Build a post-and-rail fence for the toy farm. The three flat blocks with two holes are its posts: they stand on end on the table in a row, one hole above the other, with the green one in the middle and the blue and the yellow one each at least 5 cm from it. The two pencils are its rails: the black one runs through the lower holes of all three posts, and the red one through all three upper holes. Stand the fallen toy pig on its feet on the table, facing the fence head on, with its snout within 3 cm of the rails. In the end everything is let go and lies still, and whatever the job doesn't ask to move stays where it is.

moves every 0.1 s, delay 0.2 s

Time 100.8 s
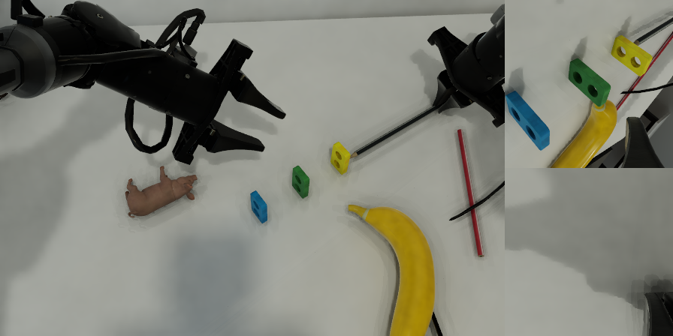C557 R563646370484596522552527419006 L502622343579561501552433553039

R489498494
R489499494
R489499494
R489499493
R488498493
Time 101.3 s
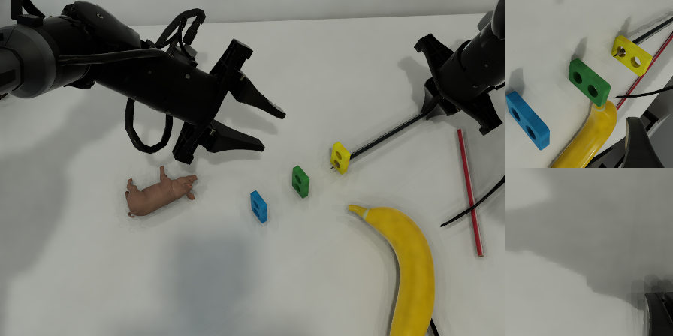C557 R558646367484596522553527419006 L502622343579561501552433553039

R488498493
R488498493
R489499493
R489499493
R489499494
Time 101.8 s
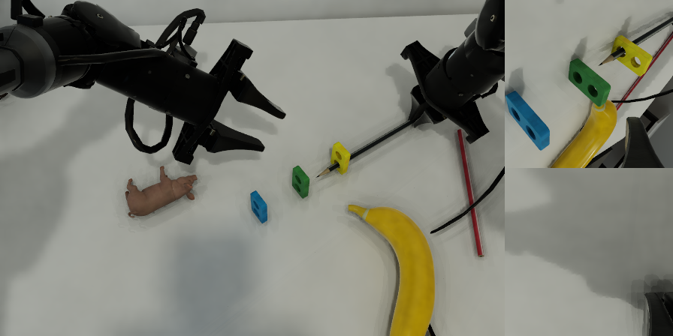C557 R553645364484596522553527419006 L502622343579561501552433553039

R489498494
R492498496
R496499498
hold
hold
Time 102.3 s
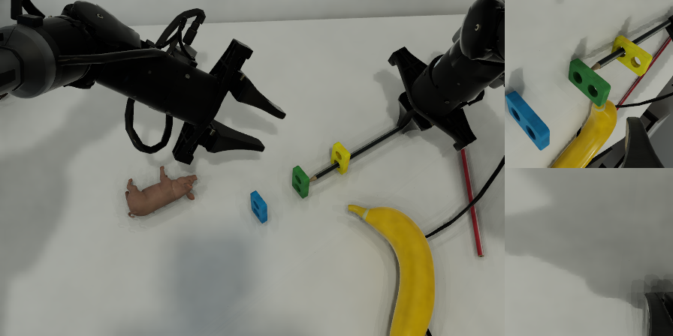C557 R549645361484596522553527419006 L502622343579561501552433553039

hold
R497499497
R493498495
R489499493
R488499493
R488499493
